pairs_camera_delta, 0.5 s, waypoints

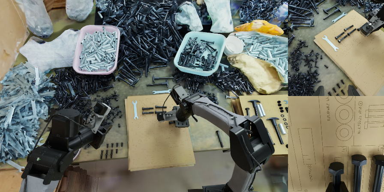R 164 134 875, -13 47 88, -5 -88 46, 9. L -140 105 629, 45 -19 87, 80 52 -30, 34. Camera 870, -1 -48 -88

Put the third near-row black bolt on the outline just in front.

R: position x=-6 y=+3 z=+0 rotation rx=-1.7 ry=-1.4 rz=-0.6 grip=-9 | L: position x=+0 y=+0 z=+0 rotation rx=+0.0 ry=+0.0 rz=+0.1 grip=+1
